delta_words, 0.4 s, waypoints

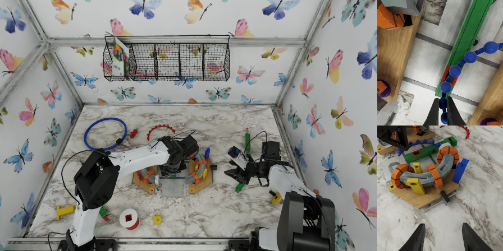R 171 776 405, -67 63 39, 50 0 86, 51. L -71 816 417, -10 97 24, 94 1 34, 12. Camera 883, 0 78 63, 100 0 0

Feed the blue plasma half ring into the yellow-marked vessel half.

R right 0 tipaway 0 open 1 L left 2 up 3 away 5 cw 4 tipleft 1 close 2
